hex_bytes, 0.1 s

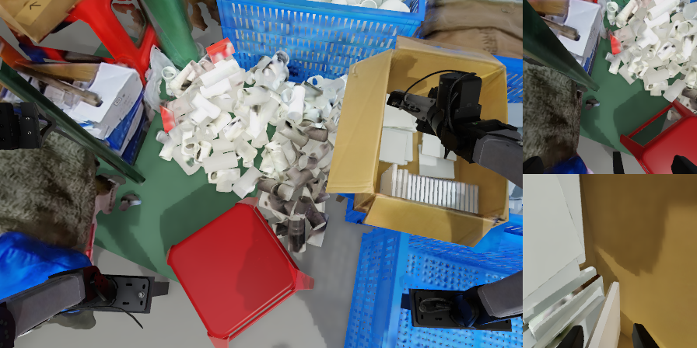R 400 709 407, 24 68 69, 22 -73 64, 37. L -410 483 249, 2 87 50, 100 -1 -3, 92. Camera 794, -2 95 31, 100 2 0

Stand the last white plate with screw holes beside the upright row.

7E4802803800800800958800800800800800800000
